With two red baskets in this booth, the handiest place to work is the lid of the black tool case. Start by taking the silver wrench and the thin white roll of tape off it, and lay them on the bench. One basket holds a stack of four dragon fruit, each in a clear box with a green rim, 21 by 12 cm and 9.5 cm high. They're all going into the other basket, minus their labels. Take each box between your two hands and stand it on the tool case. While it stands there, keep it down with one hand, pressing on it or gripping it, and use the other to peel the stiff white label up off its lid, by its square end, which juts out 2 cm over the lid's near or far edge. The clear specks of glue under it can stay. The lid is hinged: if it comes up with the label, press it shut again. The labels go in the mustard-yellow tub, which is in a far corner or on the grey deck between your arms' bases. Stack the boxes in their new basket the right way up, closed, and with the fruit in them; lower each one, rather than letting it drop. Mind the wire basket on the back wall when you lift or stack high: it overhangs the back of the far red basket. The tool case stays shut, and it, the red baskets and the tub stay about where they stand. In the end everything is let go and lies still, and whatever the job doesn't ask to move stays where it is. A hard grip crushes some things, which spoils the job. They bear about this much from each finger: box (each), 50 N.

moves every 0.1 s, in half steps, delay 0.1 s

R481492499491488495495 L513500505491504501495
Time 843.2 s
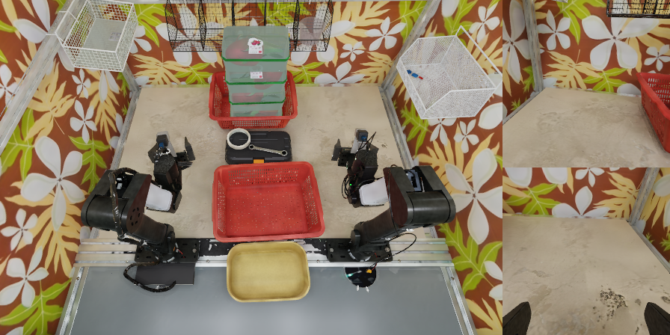C561 R586697387515524596599493487093 L427689383480514597598500521093

R460484498483474489495 L528502510481506499495
R441476499476464485492 L539498515475508499492
R425476502473456481495 L545502517470510500495
R416502497463452478492 L539522510461508501492
R415520488457452478495 L537534505456508503494
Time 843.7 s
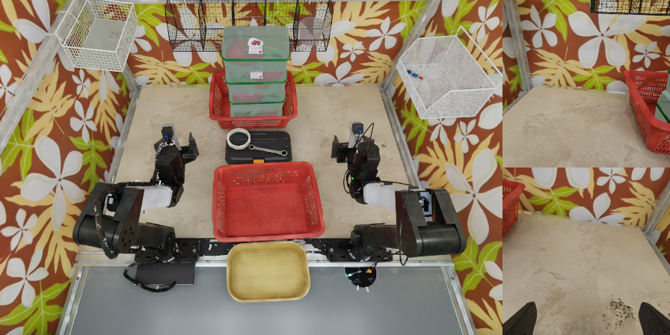C561 R577690388500532595599485505082 L434687387486524596599501514083

R412522484457452478492 L537532503457508501492
R410514484462452477495 L540524502459508502495
R410508484463452478492 L540520502461508501493
R413508483465452479495 L540518500461508501495
R413512483465452479492 L540518500461508501492
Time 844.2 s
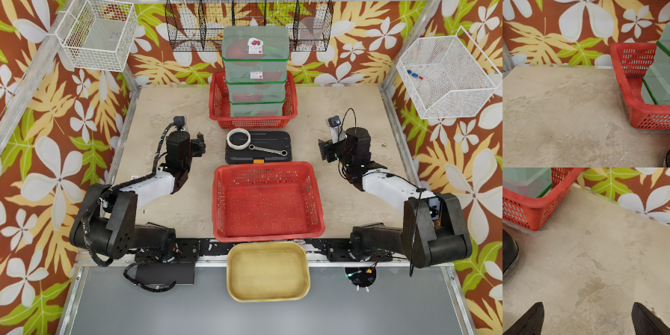C561 R561690387480552583590477536070 L442688390492544589600504507071

R414518479463452478495 L542524501459510502494
R412518478463452478493 L543526499459510502492
R412514478465452479495 L541526498460512500495
R411512476465452479492 L542522496460512500492
R412514474465452479495 L544520497460512500494
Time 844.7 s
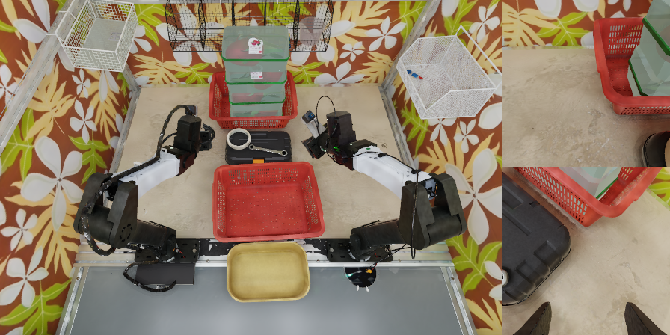C561 R544692386467570563573477564058 L450690394497562579600506500060

R412514472465454480493 L546518496460512500492
R415514471465454480495 L545518493460512500495
R416514469463454480492 L544518491460512500492
R414514466463452480495 L544518491460512500494
R443512468471464485500 L531518486468508501500
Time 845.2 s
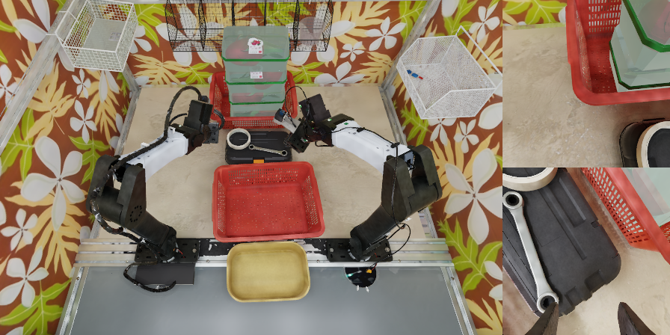C561 R526692386462584539550483585047 L459690397502576565599505491048

R451514465473468486495 L527516484470506500495
R458514463475470487495 L523516483472506500495
R449508470477470487500 L527510491474506501500
R459508472480476490500 L522508491478506501500
R470506472479480492495 L519508488481504499495
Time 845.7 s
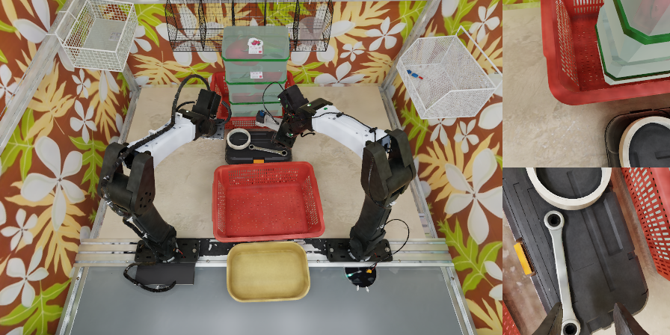C561 R516694384464590523534489594042 L464692398504584554599504487044

R476506474481482493495 L516510487483504500495
R473504475483482494500 L515508488485504501500
R474506473485482494500 L516506491485504501500
R476506474485484494500 L514504492487504500500
R479504477485486494500 L514504492487504500500
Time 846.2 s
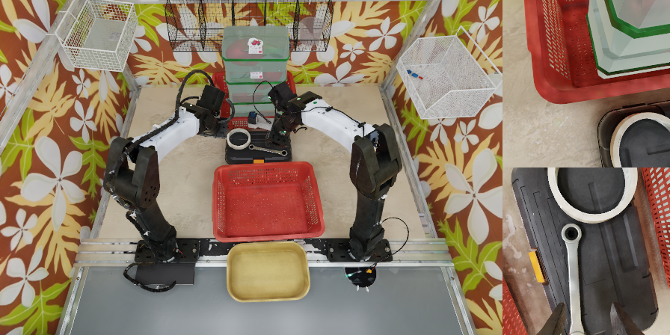C561 R512694383466593515526494596038 L466692398505587549599503485039

R478504479487486495500 L514504492487504500500
R482504479486488497500 L514504492489502500500
R488504476488490498500 L511504493491502501500
R493504478490492498500 L508506490491502501500
R494504481492492499500 L505504491494502500500
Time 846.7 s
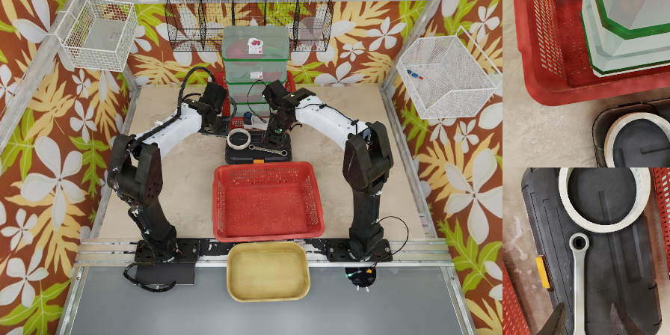C561 R510694383467594511523496597038 L468693398505589546599503484039

R492502482492494499500 L505504493
R492502482492494499500 L505504493
R493502485494494500500 L504502495
R496502488496496500500 L503502497
R500502496
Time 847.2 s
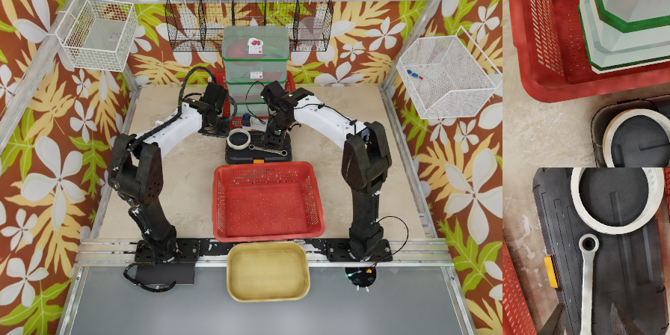C561 R509694381467594508520499598038 L468693397506590544598502483039

hold
hold
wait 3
L520506503
L540512506
R508524503500504500500 L540530508
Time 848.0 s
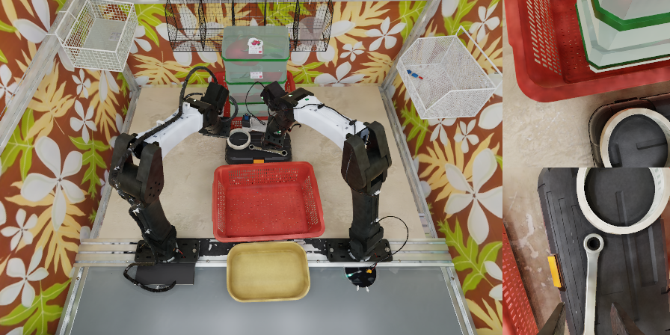C561 R509695380467594507520500598038 L471694397507590543598501482039

R515550506500508500500 L525546507
R516566504500508500500 L503548510502494501500
R513564505500508500500 L493548506504494501500
R503542514505508504500 L490544505503494503500
R500532517505506504500 L488538504503496503500
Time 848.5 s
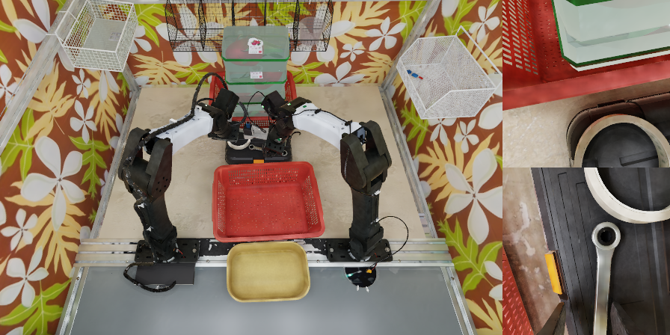C561 R511704379468595506520501598038 L476702397508591542598500482039

R501528513503506503500 L490530505503496503500
R505528508502506501500 L489528502
R509528503498506499492 L489522502503496503492
R512528502499506497492 L487518500500496504492
R514528503500506496483 L487514500500496504483
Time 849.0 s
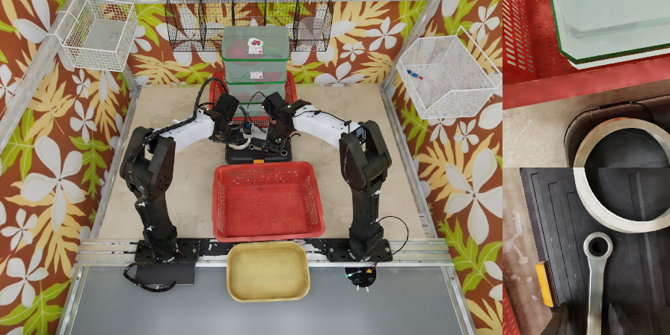C561 R509705380464593507520500598030 L476705398508590543598499482032

R515528501498506493483 L487514500500496504483
R516528502498506493484 L487512500500498504484
R518528503499506491488 L487512500500498504488
R519528501499506491492 L488512498500498504490
R517528500499506491493 L489510496500498504492
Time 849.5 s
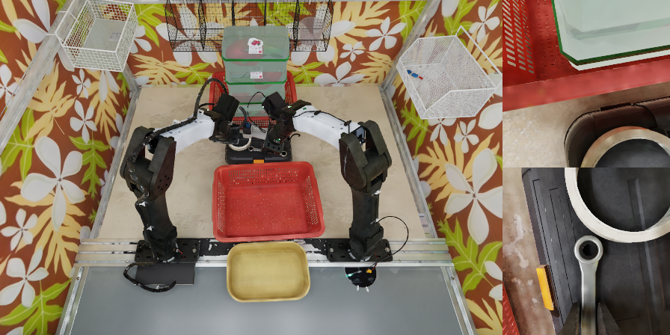C561 R508705380463593507520500598016 L476705398508590544598500483010

R517528500499506491493 L489510494499498504495
R517528500497506490490 L489510494499498504495
R517526500497506490490 L489508494
R517524500497504490490 L489506494
R518506498497504490490 L489490494
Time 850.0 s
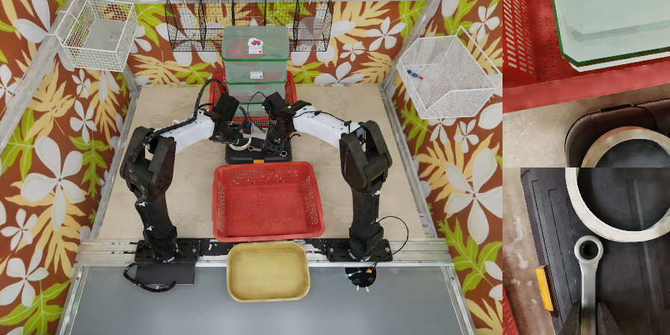C561 R508705380463593508521500598016 L476705398508589544598500483009

R518490498497504490490 L489472494
R518466498499504491490 L490448492
R517442500498504493490 L491426495
R513446500500504496490 L496428499
R506454502 L499438502
R504468500 L497456497
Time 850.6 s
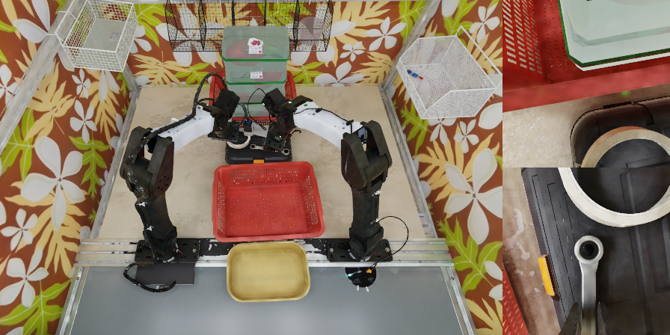C561 R510701380468594507522500598016 L475701398505591541599502483009

R504472500 L498458499
R501470503 L500456504506500496491
R499470504 L502456505508500496491
R498470506 L504458508508500496491
R498474506 L502470505506502496491
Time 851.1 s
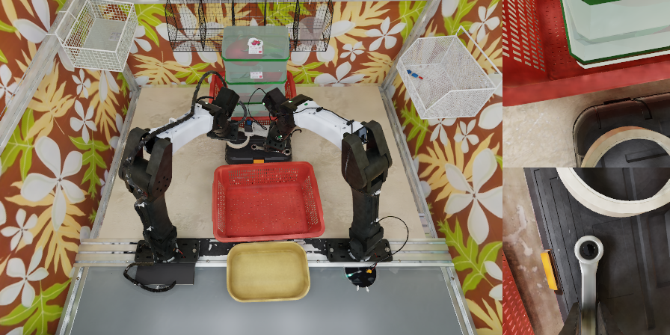C561 R511700380469595506522501597016 L474697397505591542599502483009

R499480504 L501486503
R499484502
R498484499 L501508498
R497484501 L503506499
R497490501 L503506499
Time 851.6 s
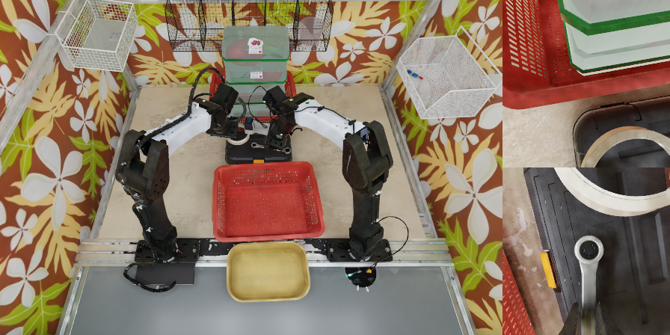C561 R511698380468594508523500597016 L475695398506590544599502483009

L503506499
L503506499
R498504499 L503506499
L500506500
R498504499 L500506500
L500506500
L500506500
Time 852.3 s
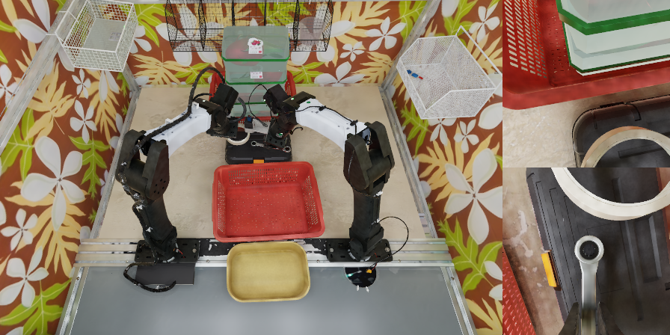C561 R511697381467594508523499597016 L475695397506590543598501483009

L500506500
L500506500
L500506500
R530504498 L471506491
R560504499 L443506481
R578504497 L424504474
R586498498 L418484474
R582494496502494501490 L425470479510502497491
R582498492502490501490 L425474479510504497491
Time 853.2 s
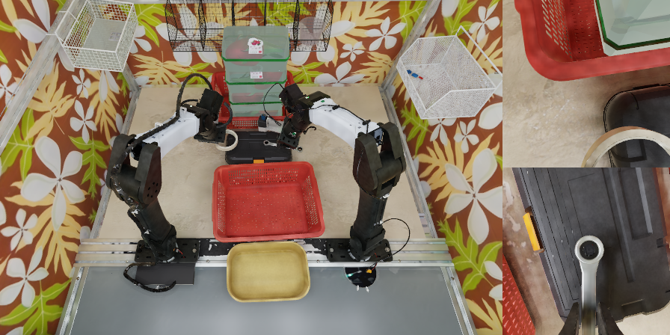C561 R525698382468594509527500596016 L460698393504591541599502485009

R561502491500490500490 L445482482507504498491
R565506486498490499490 L449496481504506500491
R569506485498490499490 L449506481504506500491
R582506481497490501490 L438512477504506500491
R566502482497492501490 L451504484505504498491
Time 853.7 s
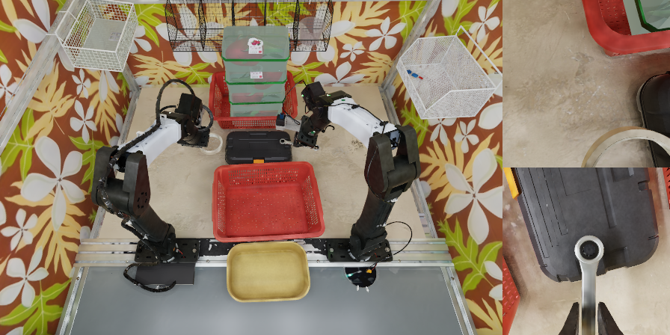C561 R540698383468594510527499596016 L447700388504592540599503485009

R565512481497490501490 L477518494507506498491
R565522479496490500490 L497538501510506497491
R575532477496490500490 L502560501508504496491
R562552482496492500490 L500564504507502498491
R542568486498490499490 L501562513507502498491
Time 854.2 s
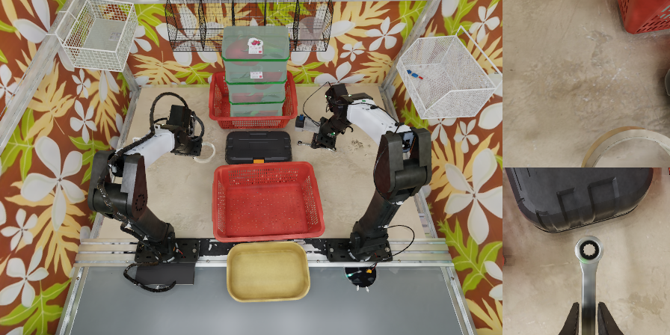C561 R557701382469595509528500596016 L443710385504591540599503484009

R519574490501488503490 L501556515507502498491
R503576492501490503490 L501544513507500498491
R499572497499492502490 L501530513507500498491
R497568497497494501490 L502520511507500498491
R497562497497496501490 L501516509
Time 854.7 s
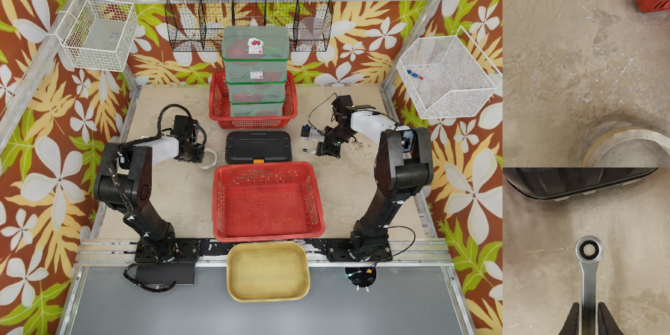C561 R559712382468594510525498597016 L443718387505591542599503483009

R498554493495496502490 L500516504
R499548491495496502490 L500514500
R498544489495496502490 L500510500
R499544485493496502490 L499508497
R498546482491496501490 L499506497
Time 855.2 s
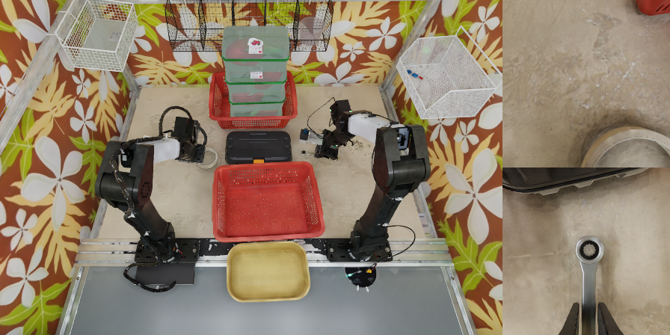C561 R558716383468594511524497597016 L443720387505590544599503483009

R499546485491496501490 L500508496
R498542482491496501490 L500508496
R499536480491496501490 L500508496
R499530480491496501490 L500504496
R499530480491496501490
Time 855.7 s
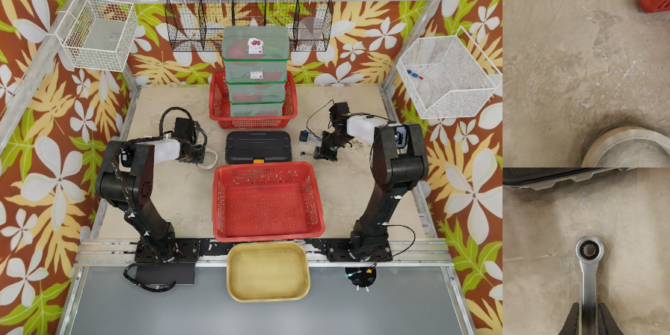C561 R558719383468594512524496597016 L443721387505590543599503483009

R499528478491496501490
R499528478491496501490
R499524480491498501490
R500514489
R500506496
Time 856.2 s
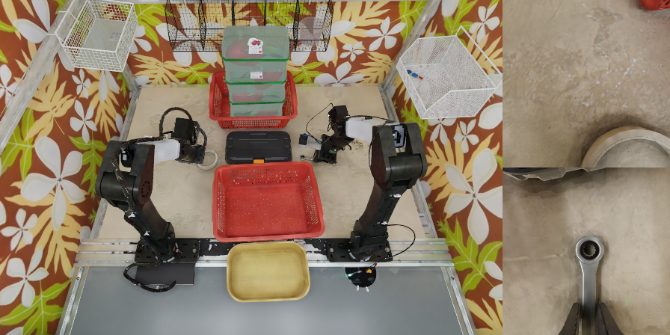C561 R558722381467594508523500597016 L443721387505590543599503483009

R502504494
R502504494
R504504495
R503504497
R503504497
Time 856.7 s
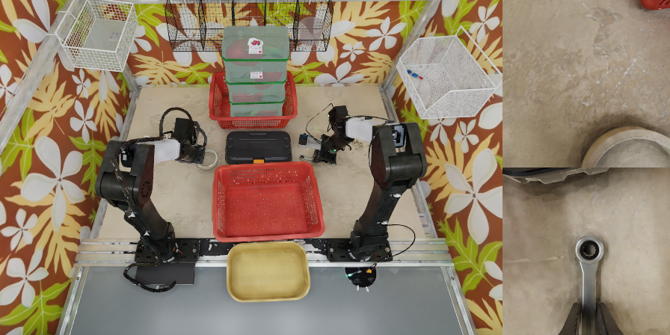C561 R558722381466594508523500597016 L443721387505590543599503483009

R503504497
R503504499
R503504499
R503504499
R503502499
R503502499
R503502499
R503502499
R503502499499500497514 L499498502500500500514
R503502499 L499498502500500500505
hold
R502502494498500499489 L502498501500500500495
R502502494498500499489
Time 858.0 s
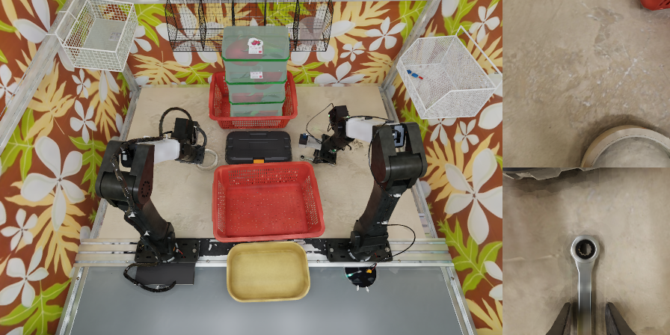C561 R558722381467594509523499597025 L443721387505590543599503483014

R501500496498500499493
hold
hold
hold
R501488503500500500511 L501498503500500500513
R501474503500500500511 L501498503501500498513
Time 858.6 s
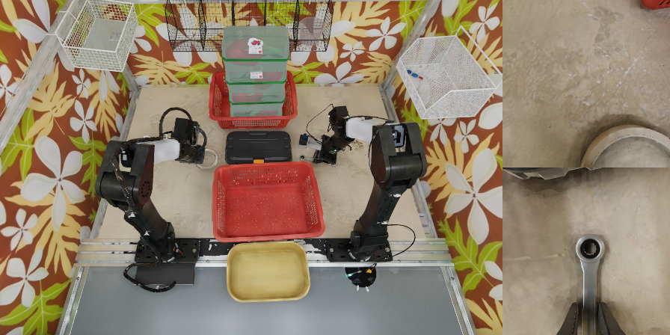C561 R559722381467594508523500597022 L443721387505590543599503483019

R501446503499502502514 L501484503501500498512
R500416506500504506507 L501470503501500498505
R496404516504504508500 L500462504
R503370531505514517500 L501442509503498497506
R510348538503522527500 L500430511502498494506
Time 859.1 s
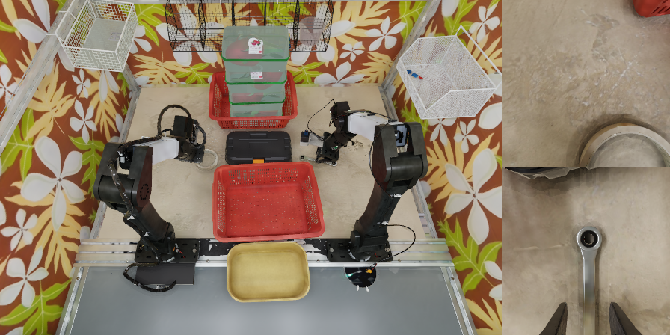C561 R560715382469595505525504597035 L443716387506590543599502483032

R504336546499532536506 L501418520501496485507
R492336544495538541506 L500410530501494479500
R472350535492538546506 L502412535500492472505
R461368530486538548500 L505414534499492468500
R455388530484540549505 L509416533498492465505
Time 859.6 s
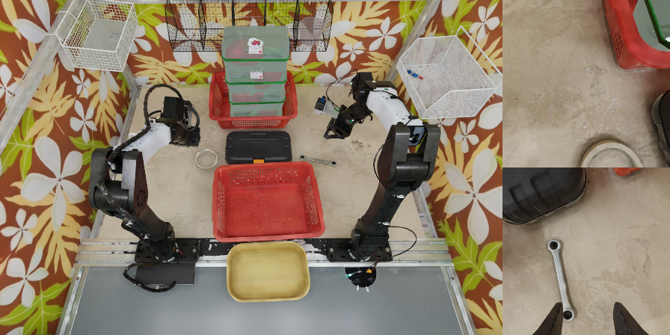C561 R563689394456589514545508589043 L443697395514586549599492486041

R455398535482540549500 L511418534497492463500
R456398537484542549505 L513422535498492461506
R457392542486542550500 L512430536496492460500
R459390542488542551500 L512438536491492460505
R458390544488542551500 L513436539491492460500
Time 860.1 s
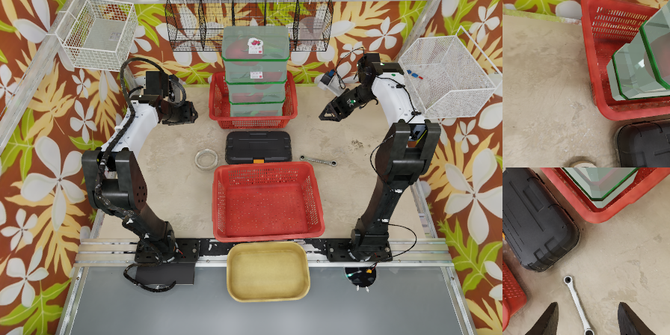C561 R558675402442579519562528573049 L444677405529578555595471490049

R459390547490542550505 L514432542494492459505
R461388547490542550505 L514432542496492460500
R462386552492542550506 L516432542496492458506
R462382556495542549500 L517432545494492457500
R461380558496540550505 L521432548494492457506
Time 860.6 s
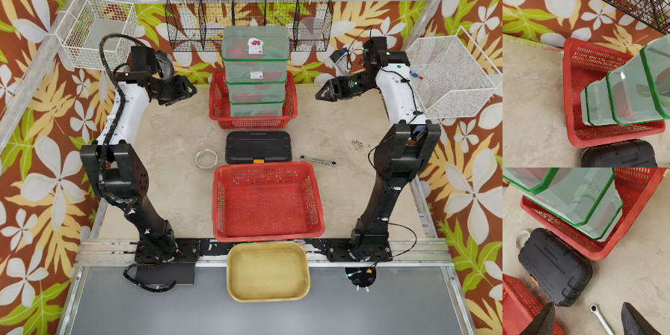C561 R554661410433568530572549549057 L445659414543568559587451494056

R461378558499540549500 L522430551496492458500
R458376557499538549500 L524432551496492458505
R455372558502536548500 L525434552496492458500
R455368558502536548505 L532436557497492456506
R455370558504536546505 L539440557495492456500
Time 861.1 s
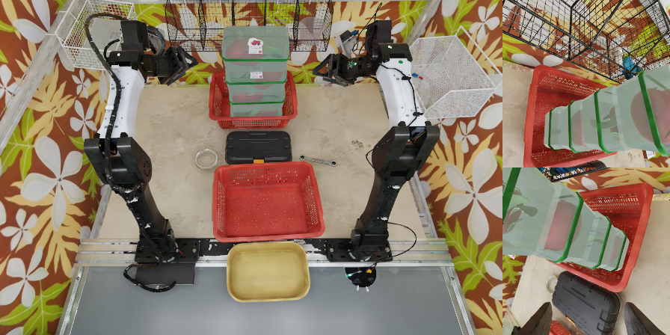C561 R550646421431556545570567524062 L449641423554554564573432496064

R452380559502538546506 L555448559497492456506
R450386560503540544500 L566450563499492457500
R442406558504538540505 L575464556501496462500
R443420549506534536500 L566474552503496469500
R448430543510528531500 L552484545503496475500
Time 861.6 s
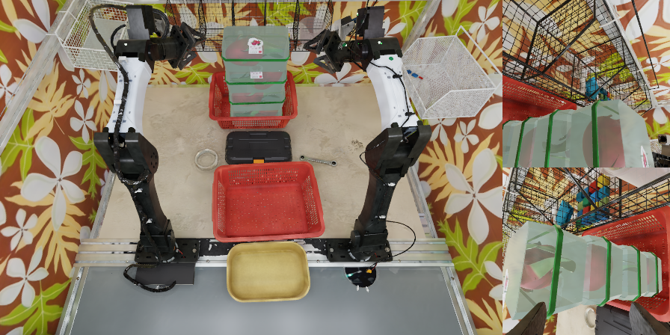C561 R540635430433546558558582503070 L460631431562542567556417500069

R463440535512522526500 L534488540503496482500
R471450528512516519500 L525496535504496489500
R473456522513510516500 L521502529505496493500
R471460515515506512500 L518510526503496497500
R469462510515502510500 L516516525
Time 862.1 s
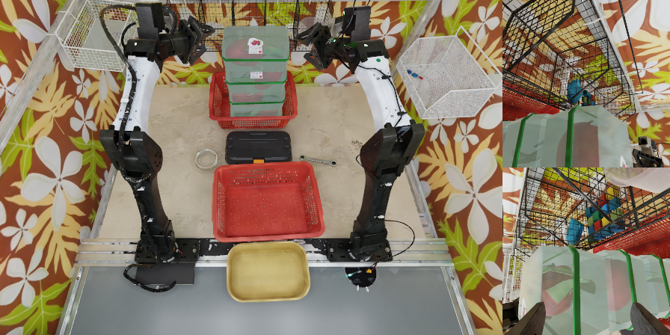C561 R535635435436542565551586494070 L466628434564536568549413499069

R469460508518502509500 L514520525
R471454509518502509500 L514522525
R471452509520500510500 L514524525501496498500
R475446505520500510500 L512526524
R481448506520498510500 L508526524
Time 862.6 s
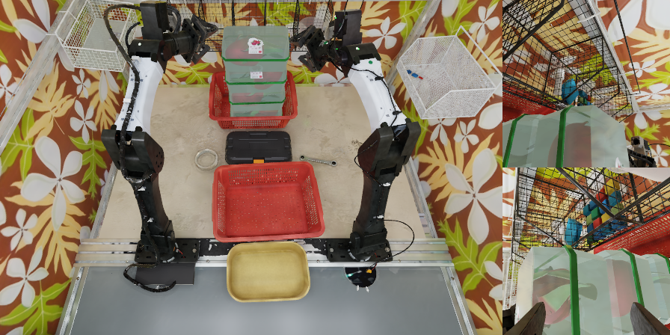C561 R532637436438542566550586492070 L468629434564536568549413500069

R482448502519496507500 L505516521
R481448499519496507500 L503510520
R481448499519496507500 L504512518
R481448499519496507500 L504512518
R482450497517494506500 L505514517
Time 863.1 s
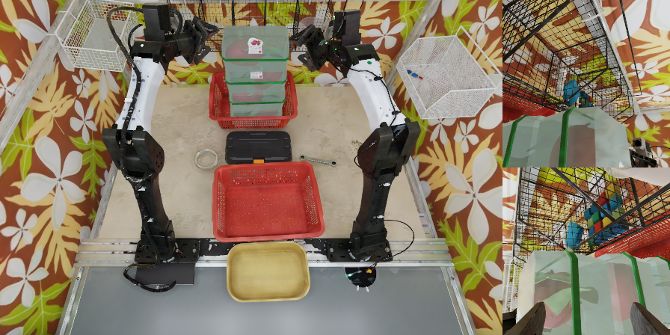C561 R532636437438540568549587492070 L468629435564535569548412499069

R484456496515494506500 L503516514
R489462494511496504500 L500518511
R494468493509496503500 L500516506
R502476494506498502500 L499508502
R508482496
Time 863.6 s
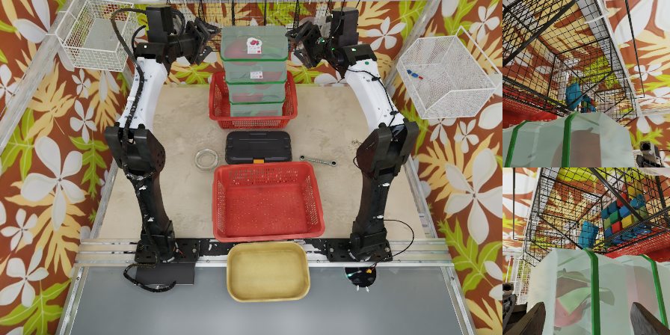C561 R528632436435535568547588499070 L469632437563535569549413500069

R510486497 L499496497
R511490498 L499496497
R510492497 L499496497
R506494496 L499496497
R504494495 L499496497
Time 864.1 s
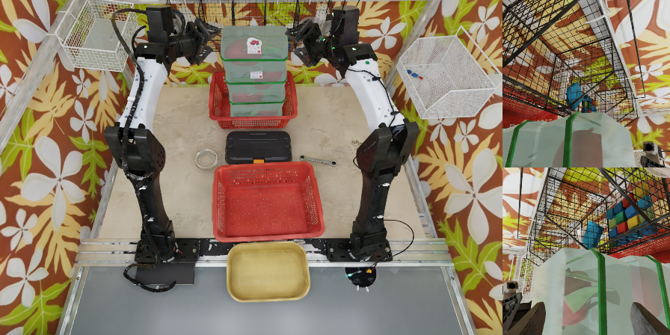C561 R528631436435534568546589500070 L469632437563535569549413500069

R503496497 L499496497
R505498498 L499496497
R504500500 L499496497
R503504499 L501496498
R501504498 L499496497
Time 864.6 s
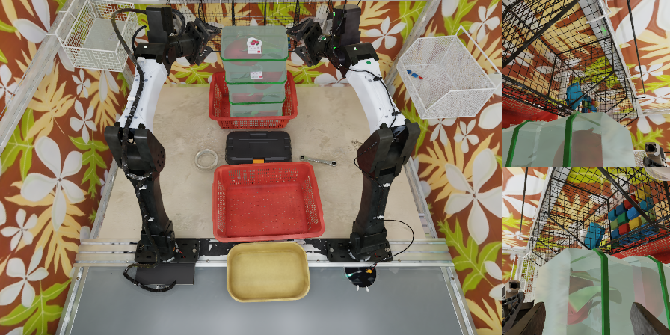C561 R529630436435534568546589500070 L469632437563535569549413500069

R500504500 L499496497
R500506500
R500504500
R499504502
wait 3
R473510509 L528504500
R445516516500498500500 L552512502
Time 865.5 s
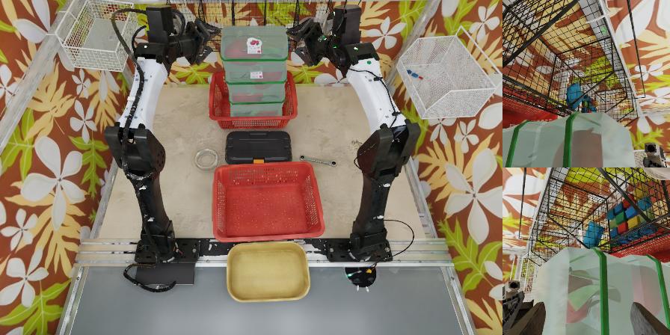C561 R529630436435534568546589500070 L469632437563535569549413500069

R445520516 L554514503
R449536517 L543512505
R469554520492500499500 L515506510502494501500
R486554527492502499500 L505506510
R485552524492502499495 L501506509500494500495
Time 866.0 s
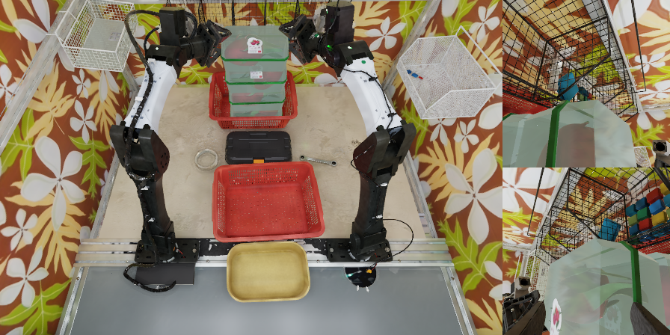C561 R523626435434531568546589504070 L476633437564535568549413499069

R485552524492500499495 L502506507500496500495
R485552524492500499490 L502504505500498500490
R483550522492500499490 L502504505500498500490
R485544518492500499490 L503504503500498500490
R484540509491498501490 L508500501501502498490
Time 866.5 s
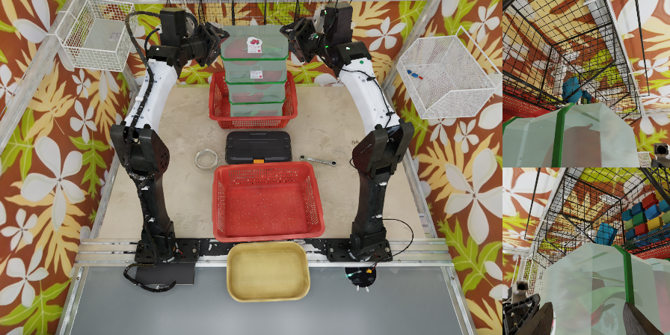C561 R523628437436531570546588503055 L475634438561536570550413502055

R484536503489496500490 L509498499501504496490
R485534499490494498490 L512494496501506496490
R485530494490494498490 L515496495501506496490
R484526492492494499490 L515498493501506498490
R485522490492494499490 L518498492501508498495
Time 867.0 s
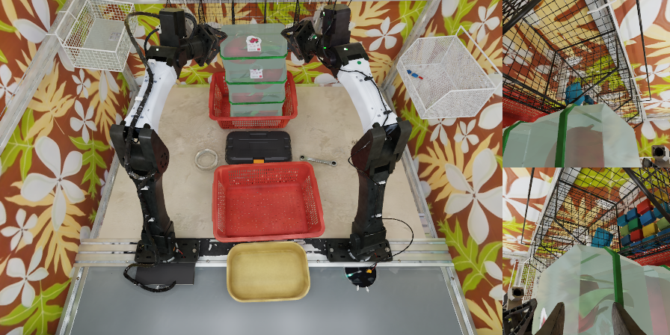C561 R524630439437531571547588502036 L474634439560536572549413502048

R483520487492494499494 L518498492501508498495
R483518487492492499500 L516498491501508498495
R481520487492492499500 L516498491501508498505
R481520487492492499500 L516498491501508498500
R483520487492492499500 L516498491501508498500
R488514487492492499500 L510492491501508498500
R494510487492492499500 L505488491501508498500
R497476486494498500500 L503454491503502499500
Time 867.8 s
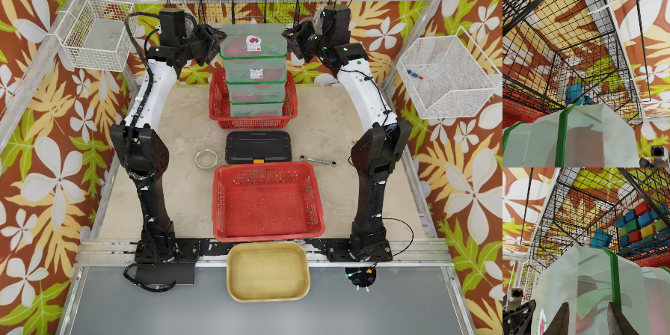C561 R524630440438531572547588502032 L474634439560536572549413502048

R497444486497504501500 L502422490507496498500
R499418468 L502396473509494499500
R501390445506506502500 L501382456509492499500
R501392411509496503500 L502420432503496499505
R500398391513488505500 L498466420496502500500
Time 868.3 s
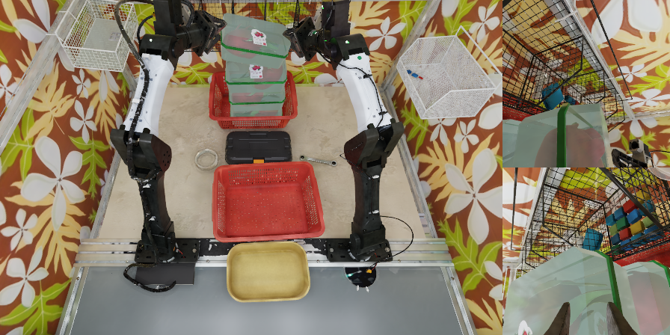C561 R525629438442541570549587490031 L476617433561530573548412496043

R503406377514482507500 L494512412486504503505
R502390403523484508500 L493502438492504504500
R501394404524482509500 L494500436494506504500
R500396402526480510500 L494502430494508504500
R501398383524476511500 L495506409492512504500
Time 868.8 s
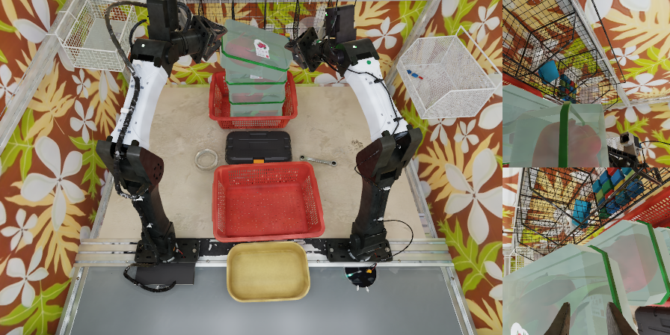C561 R526631424439546564550585486030 L477619420565535568548412500042

R498398401524478511500 L494502430492508504500
R498406403524478511500 L494510430492508504500
R498416401526478512500 L495518426494510504500
R501424387524476511500 L499526410492512504500
R501444389522476510500 L499544416490512503505
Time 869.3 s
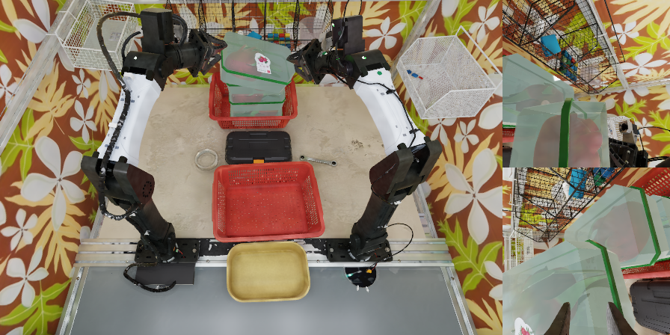C561 R527632409434548557550585486030 L478621405570537561547412498041

R498464403522476510500 L495564432490508505500
R495482415522478510500 L494580447490506505500
R494504440521482508500 L494600470487502506500
R495526462519486505500 L493620491485498507500
R493544478518488504500 L493638506480496508500
